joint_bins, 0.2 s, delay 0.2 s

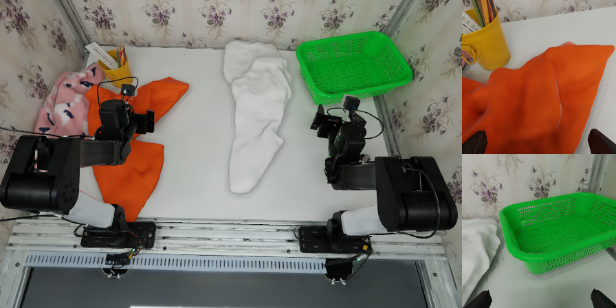R joints 1 84 13 59 9 3, 362 -319 139, 97 -13 -18, -14 -99 -3, 86. L joints -2 87 25 33 -3 7, 381 303 91, 87 3 -48, -3 -99 -13, 86. Camera -150 -3 839, 45 0 -89, 2 -100 1

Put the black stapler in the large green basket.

121 99 132 72 133 137 232 143 128 133 131 142 131 253
